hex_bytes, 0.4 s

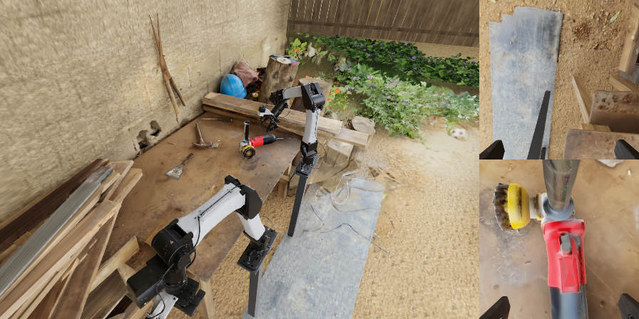R 154 788 1288, -60 76 -27, -39 1 92, 93. L -168 722 257, -6 99 -12, -90 0 43, 92. Camera 929, 0 63 77, 100 0 0

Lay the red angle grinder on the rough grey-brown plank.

7CD8109107FB7F87FE02380080080080080080005A
